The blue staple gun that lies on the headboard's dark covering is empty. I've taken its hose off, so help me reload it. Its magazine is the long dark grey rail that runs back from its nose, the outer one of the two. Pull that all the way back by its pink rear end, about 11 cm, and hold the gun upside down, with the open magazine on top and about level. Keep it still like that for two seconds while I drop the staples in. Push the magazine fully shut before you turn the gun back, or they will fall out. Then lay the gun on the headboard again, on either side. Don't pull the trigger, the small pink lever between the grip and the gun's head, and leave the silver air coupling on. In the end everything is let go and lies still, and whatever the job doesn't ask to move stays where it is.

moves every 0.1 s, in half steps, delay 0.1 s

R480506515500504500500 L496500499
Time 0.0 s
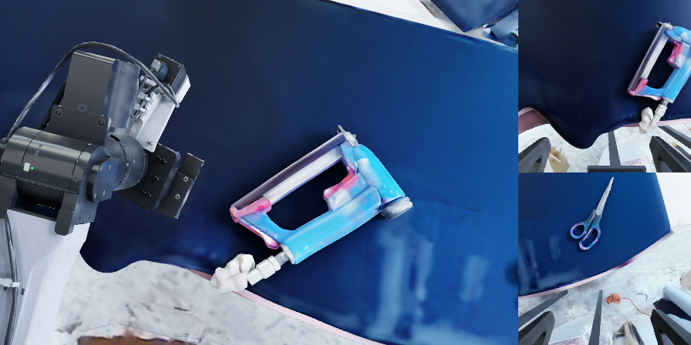C567 R594690272522588543589500455092 L472690332522588542588500453092

R457512531501506502500 L493500498
R420522557501512502500 L485500499500500500492
R397528573503522501500 L478500497500500500492
R387528581506532500494 L475500493500502500490
R394532582507542502494 L477500488499504498494
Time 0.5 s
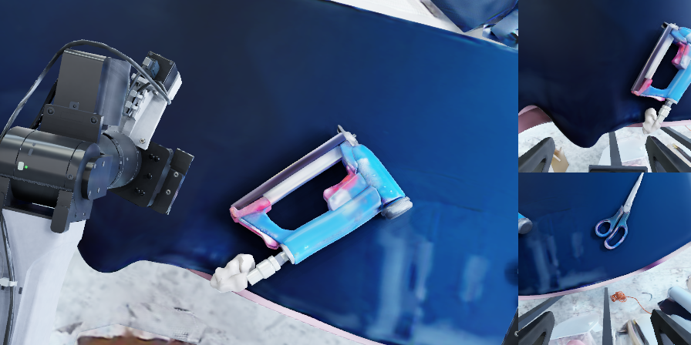C567 R577695282518589542591501458091 L469690333520588543589501455083

R404538588507550502494 L478500484499506498491
R406542591507552502500 L479500480499508498494
R404538592509554501495 L477500476497508499490
R402528595515552500500 L477500474497508499493
R400524595517554501495 L474500473497508497490
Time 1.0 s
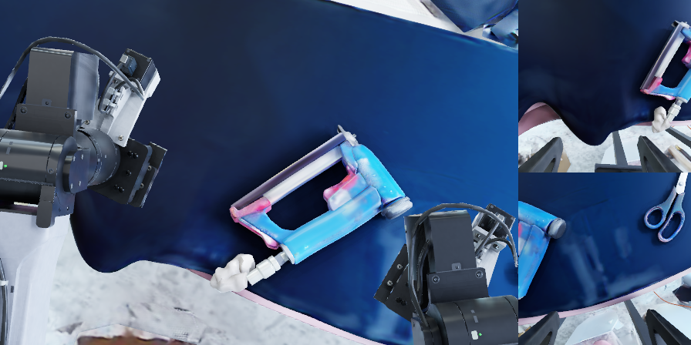C567 R551706299522591535583501444082 L463690334519588543590502456068

R400530593515552501500 L476500472497508497493
R400540589513554502493 L487500473497508497500
R402550580509554501495 L500500473497510497500
R419552562506550500494 L507500475499510496500
R434552544503546497500 L507498477499508496500
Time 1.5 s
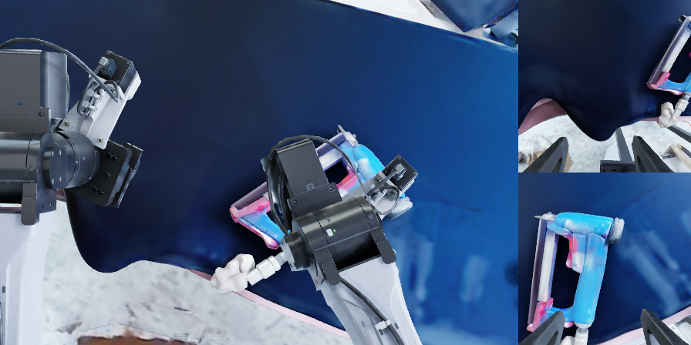C567 R526716321527590536566510426073 L459690333519588543590502456060

R464540520498534494500 L505500477499506496500
R483528507497522490500 L506498479497504497500
R503514491496514489500 L505500482
R512504486496510489500 L504500486
R514500485496506489500 L502500493
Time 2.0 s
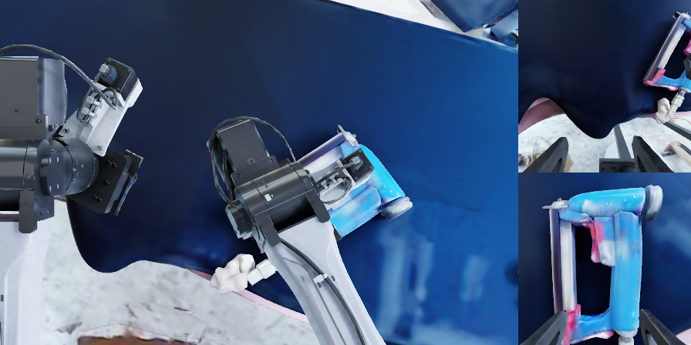C567 R516723328529590533554513417070 L459690331521588542589501454060

R514500485494504489500
R514500485494502487500
R514500485494502487500
R511500488494502489500
R506504492496502493500
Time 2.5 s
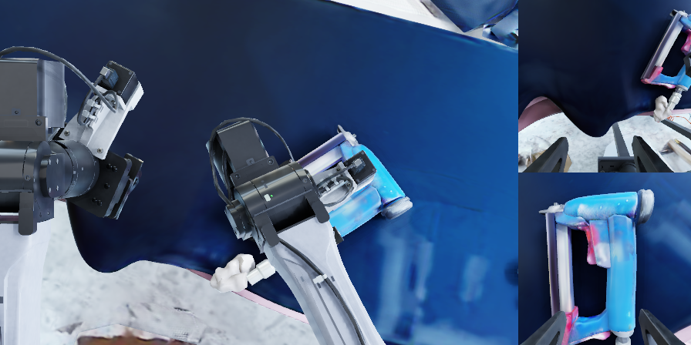C567 R517723327532589532553511416070 L460690330522589541588500453060

R504506494
R503504497
hold
hold
hold
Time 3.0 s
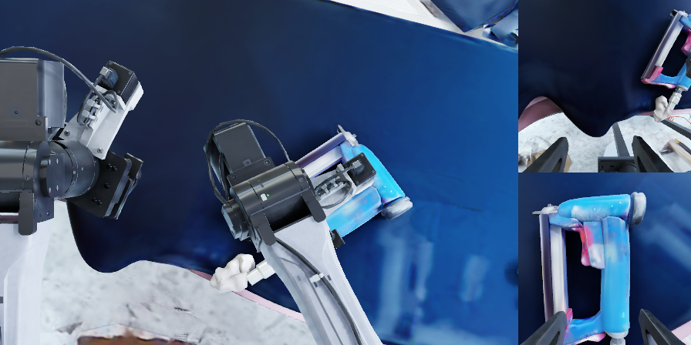C567 R518723326535589530553508415070 L460690330522589541588500453060

hold
R511516496
R523530493
R527552498
R521542514511502507500
R516516531520500510500
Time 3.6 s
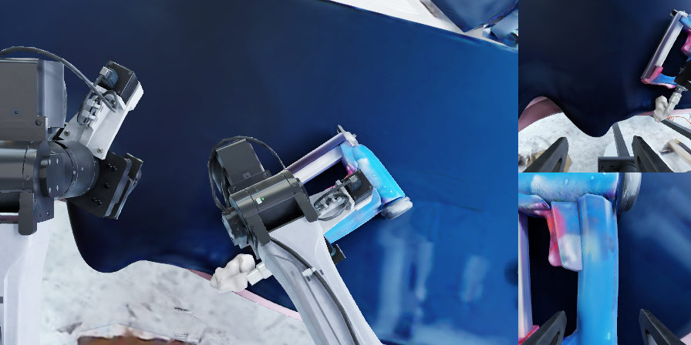C567 R521735322539589522552498415070 L460690330522589541588500453060

R510502532523500512500
R505486530520498510500
R504488524516498510500
R505488522513498508500
R505488515511498507500
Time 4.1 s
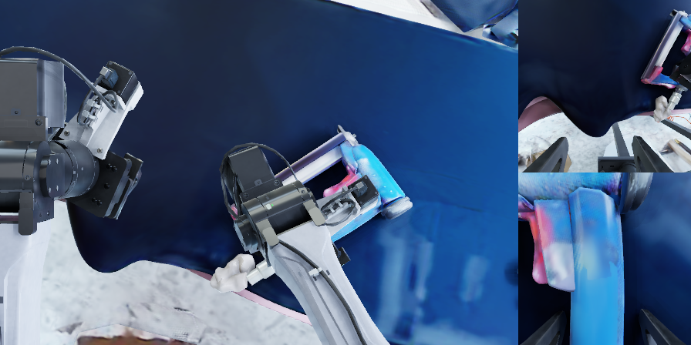C567 R523740324538589525552502415070 L460690330522589541588500453060

R505488515509498508500
R504490513509498508500
R504488513509500508500
R504490511509500508500
R502490512507500508500
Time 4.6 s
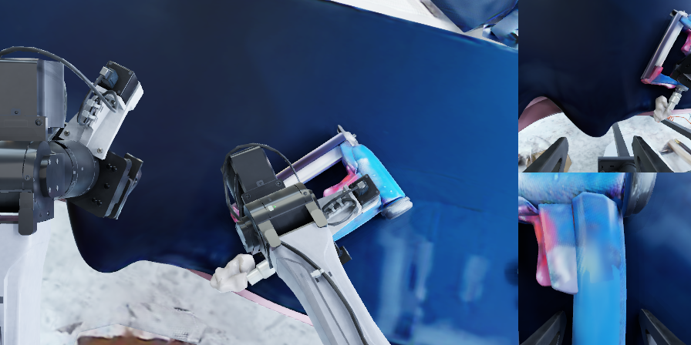C567 R523740325538589527552504415070 L460690330522589541588500453060

R500490506504498507500
R496492501
R493494498
R492494496
R494494496
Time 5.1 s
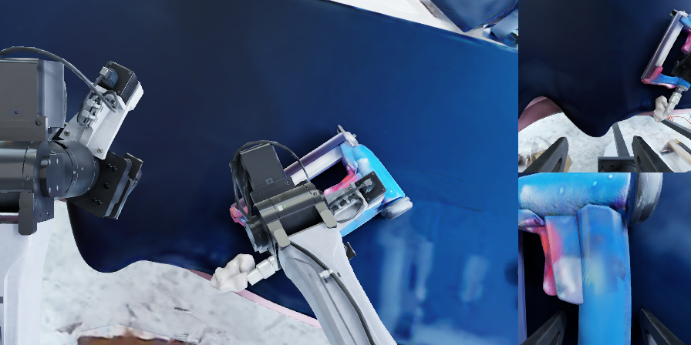C567 R524739327535589530552508415070 L460690330522589541588500453060

R494494496
R497494497
R499494498
R502494499
R504494499
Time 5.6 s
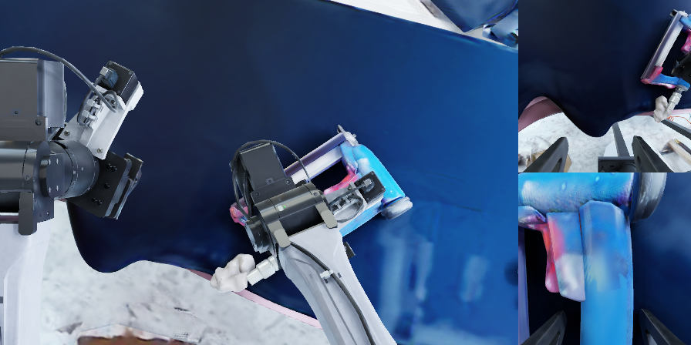C567 R523739327534589530552508415070 L460690330522589541588500453060

R504494499
R504496499
hold
hold
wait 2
R502500499499502498460
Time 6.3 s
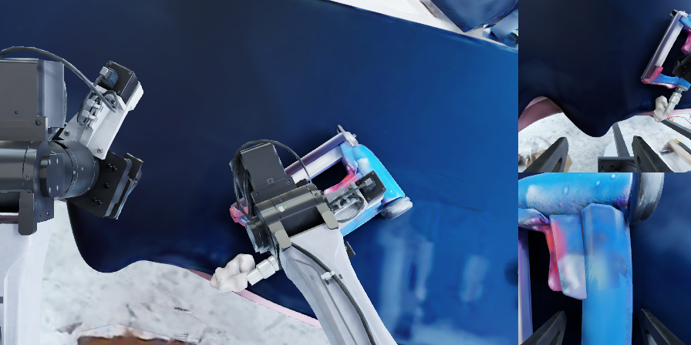C567 R523738327533589530552509415070 L460690330522589541588500453060

R502500499499502498460
R502500499499502498460
R501500504501500497460
R501500504501500497460
R501500504501500497460
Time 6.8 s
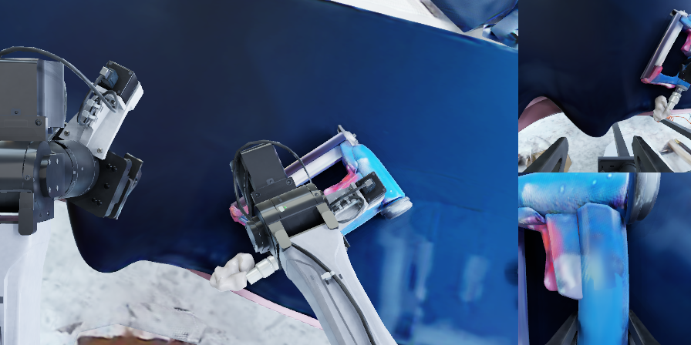C567 R523739326534589529552508415042 L460690330522589541588500453060

R506470519516504497490
R509440535528506495490
R514398544538508494490
R520356550548510493490
R518332555560510504490
R515316565575510518490
R510298570594510537490
R505274574608508554490
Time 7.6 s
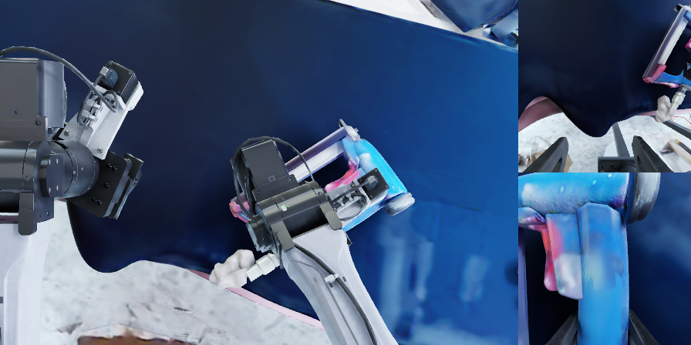C567 R523734326532589533552513415042 L460690330522589541588500453060

R504260578617506563490 L529480491510508491500
R498252593625504569490 L559460481520514483500
R492252599632502571490 L594436472533520471500
R484250602635498574490 L621420465540526462500
R481246598638494575490 L632420468540526455500
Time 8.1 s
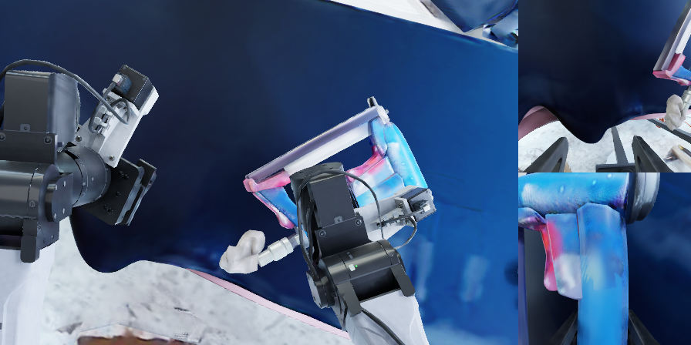C567 R527722327510580559539551423042 L467684328529583548585501447060

R483230596645490579490 L636432477536526455500
R488216592655488582490 L638444491532526456500
R494200586666488585490 L637444502534522455500
R500192580673486587490 L622446513533516458500
R505188574679486587490 L609446517533512460500
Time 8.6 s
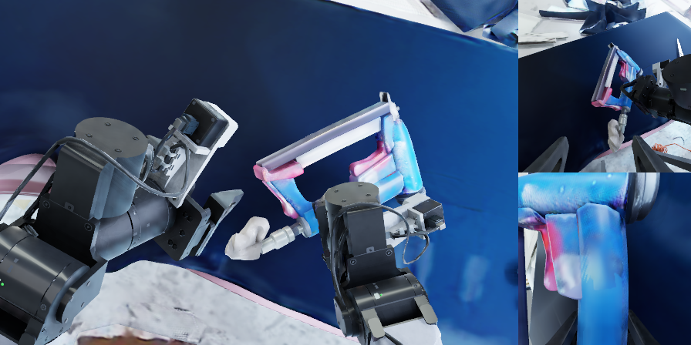C567 R527724331496570571524570433042 L493673320559560554570496429060

R507188567679486585490 L583450522529506467500
R509188560678484581490 L565458519525504473500
R508188552673486574490 L539466517519500479500
R508186546668486570490 L521480514512498486500
R507186542664486565490 L511488509507498489500
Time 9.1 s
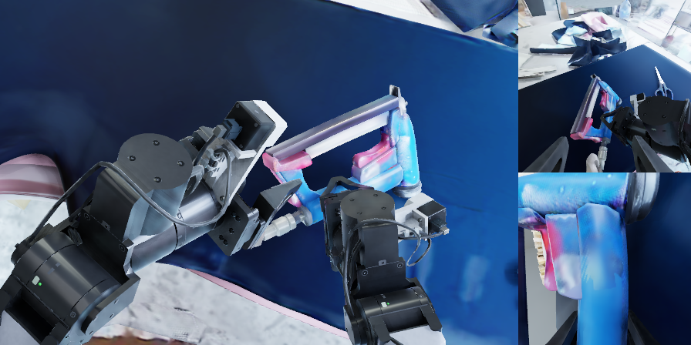C567 R527725335490560579513580441042 L506666322570543557565497424060

R506184538660486560490 L509494503504498492500
R506186532654486555490 L509498501503500495500
R505186530651486552490 L507500502
R504186526648486547490 L506500500
R503188522644486544490 L504498499
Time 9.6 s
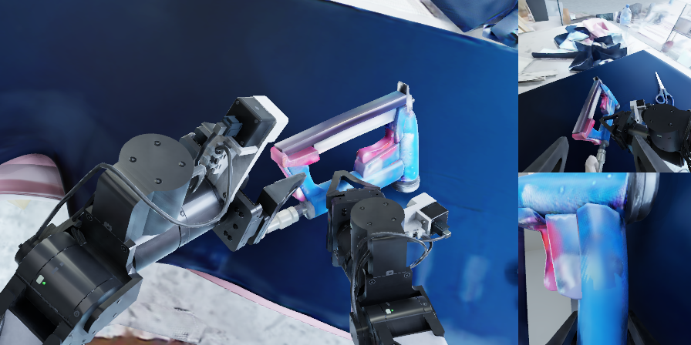C567 R528724338487552584505585448042 L507666323570540559565496424060

R500190521641486541490 L502498499
R500190519638486537490 L500498500
R499190517635486534490
R499192515632488531490
R499192515629488528490
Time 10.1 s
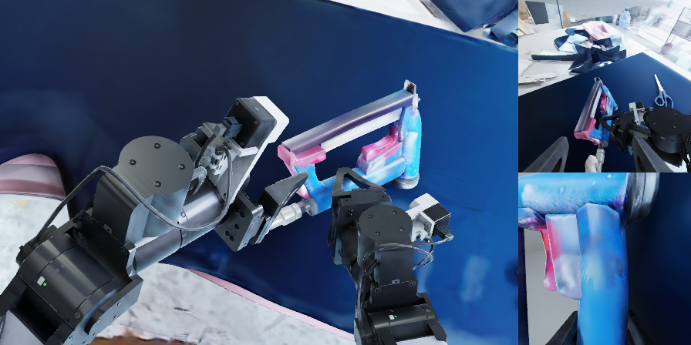C567 R529724339485546588499589454042 L508665323571539559565496424060

R496194514626488527490
R495196512623488523490
R495196512622488521490
R493198511620490520490
R493198511617490517490
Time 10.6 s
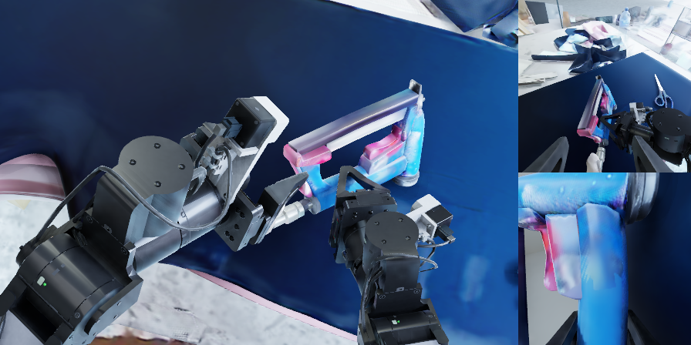C567 R529723339483541590495591458042 L508665323571539559565496424060

R491200511614490516490
R490202509614490514490
R490202509611490512490
R490204509611490512490
R492206509609490511490
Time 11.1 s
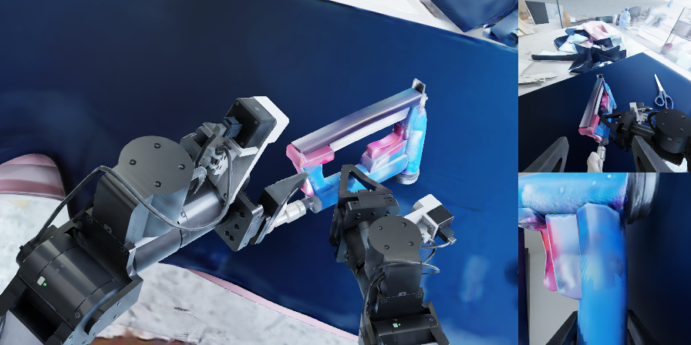C567 R529722339482537591493592461042 L508665323571539559565496424060

R492210509607492512490
R494218506604494510490
R496236508600498510490
R497264509591500508490
R499300511580500508490
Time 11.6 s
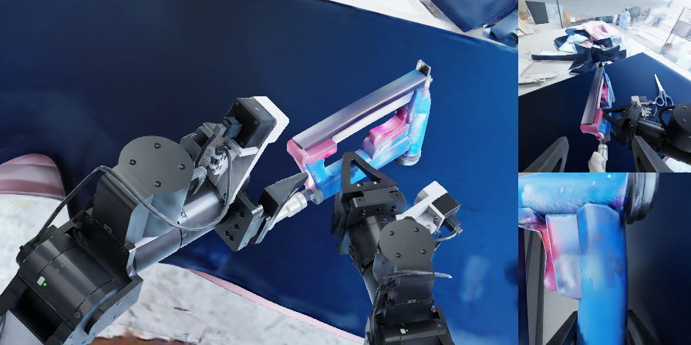C567 R528708340478523595492596475042 L508665323571539559565496424060

R500342506568500508490
R501378502556500509490
R502406499547500508490
R502416499540500508490
R501422497538500509490
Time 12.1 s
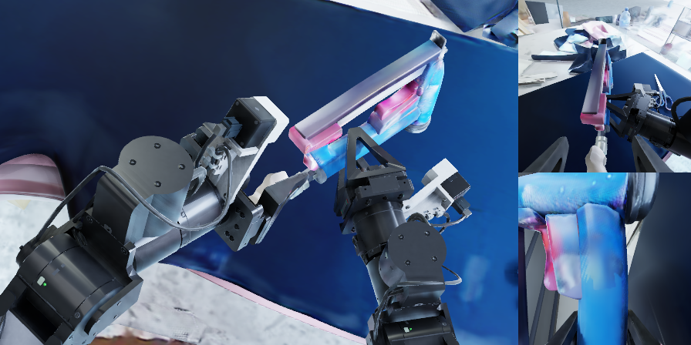C567 R528695342477507597492599491042 L508665323571539559565496424060

R501428497536500507490
R501436497532500507490
R501444497527500506490
R501452497525500507490
R501454497525500505490
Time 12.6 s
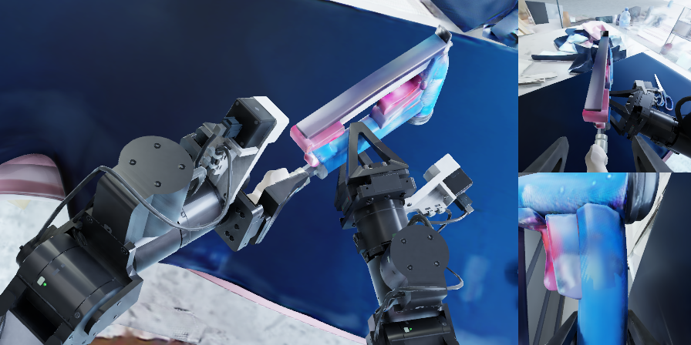C567 R528691342477502597491600496042 L508665323571539559565496424060

R501452497525502505490
R501454497525502505490 L509512516499502498500
R501454497525502505490 L521522533499504498500
R501452497525502505490 L537528549501508496500
R501452497525502505490 L550518557504510492500
R504454499525502505490 L546502544508512491500
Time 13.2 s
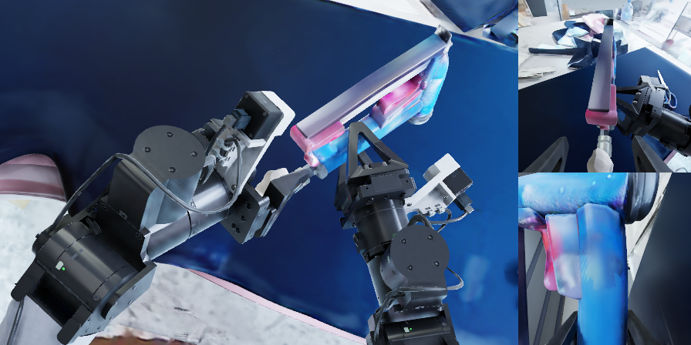C567 R528691342477501597491600497042 L510671327570543557565494424060

R504452499525502505490 L536486528511510490500
R504450499525502505490 L523472514513508489500
R502446499525500505490 L516472510513506489500
R502446499527500504490 L513478506510506493500
R502444499527500504490 L510482505509506495500
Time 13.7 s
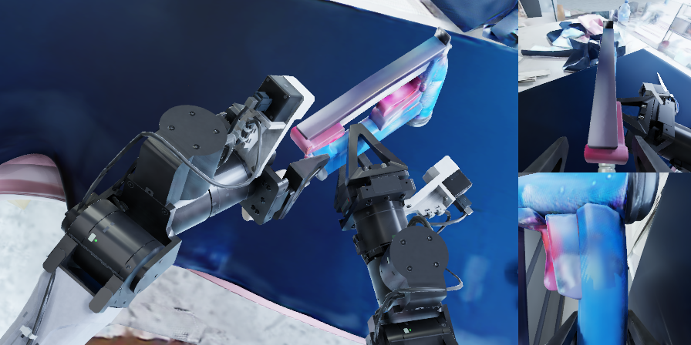C567 R528692342477502597491599496042 L514673331572541555563493423060

R501444497527500504490 L508482506509504495500
R501440497527500504490 L508482506509504495500
R501436496528500503490 L506484506507504496500
R501436496529500505490 L504492505
R503436495529500505490 L503496503
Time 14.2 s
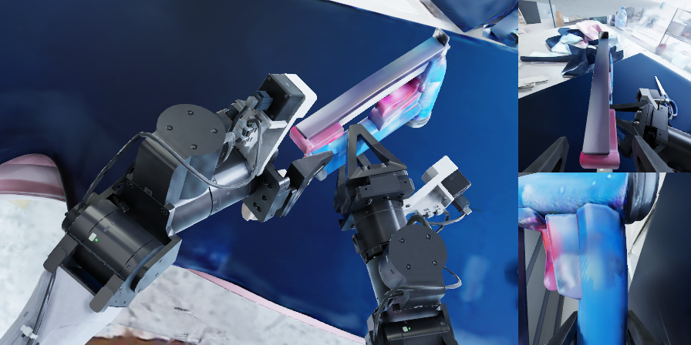C567 R528693342477503597491599495042 L515671332574538555561494421060

R503436495528500503490
R503436495528502503490
R503436495527502504490
R503436495527502504490
R503436495528500503490
R503436495527500504490 L499500498500500500460
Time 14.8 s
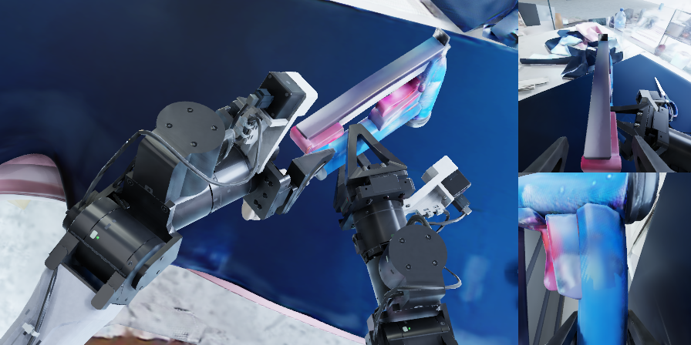C567 R528693342477503597491599495042 L515671332575537555561494421060

R501438496527500504490 L499500498500500500460
R501436496527500504490 L500500500500500500460
R501436496527500504490 L496500501500498500472
R501436496527500504490 L496500501500498500472
R501436496527500504490 L496500501500498500472
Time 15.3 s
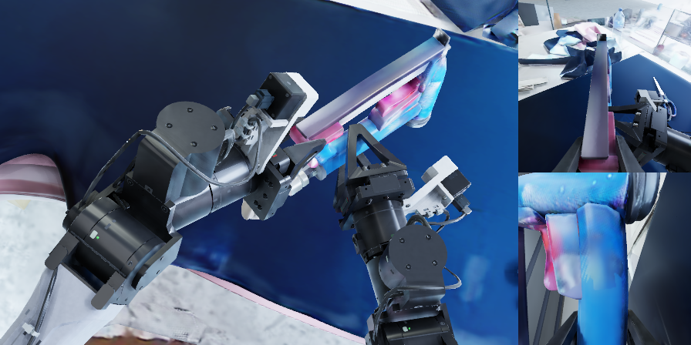C567 R528693342477503597491599495042 L516671332575537554560494420029

R528446502523512507490 L487500494
R556454509520524508490 L479500488
R582464513518536511490 L454500467
R606472516514546512490 L428498447
R606472516515546514490 L403498426
R608470516513546515490 L387496410
R608472516514546517490 L389496410
R608474516514546517490 L398498413497496505490
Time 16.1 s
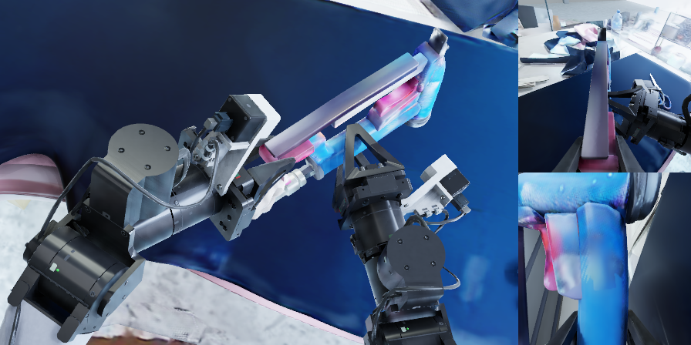C567 R527693342477502597493600496042 L506671325577535554559494420029

R609476517511546515490 L415500425497496505490
R609478517511546515490 L426500434497496503490
R609480517509546516490 L437502442495496504490
R609480517509546516490 L445502448497494503490
R606480516509544516490 L452500450497494503490
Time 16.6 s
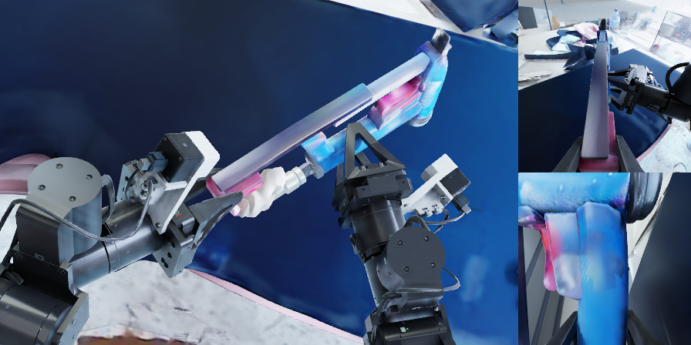C567 R528692342478501597492600498042 L494670316577535553558494419029

R606480516509544516490 L453500452495492504490
R609480517509544516490 L455500451495492504490
R615480518509546516490 L456498447495492504490
R622480520510548518490 L464498448495492504490
R631480521510552518490 L471498450495492504490
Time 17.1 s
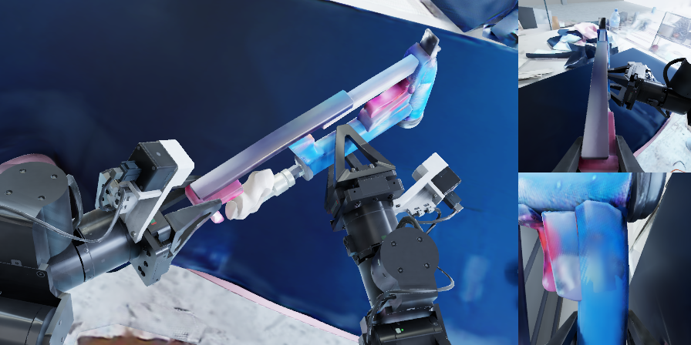C567 R524692341473501596493600497042 L489670315578535553558494419028

R638480523508556518490 L479498454497492503490
R640482524508556518490 L481498456497494503490
R640482524508558518490 L481496456497494503490
R642482524508558518490 L481496456497494503490
R642482524508558518490 L484496457497492503490
